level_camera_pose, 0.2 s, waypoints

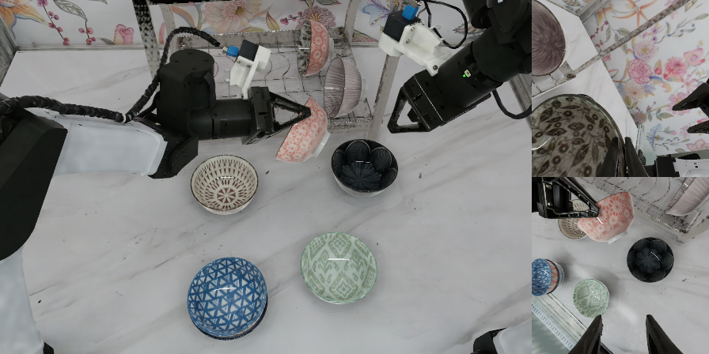R 185 458 421, -39 90 22, 77 19 60, 40. L 54 521 491, 95 17 25, 27 -85 -45, 8. Camera 708, 0 81 58, 100 0 0
R546615355461590522577519560040 L514630373595517525527415455008

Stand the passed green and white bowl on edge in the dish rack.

R546615355462590522577518561040 L512625383593507536519406470000
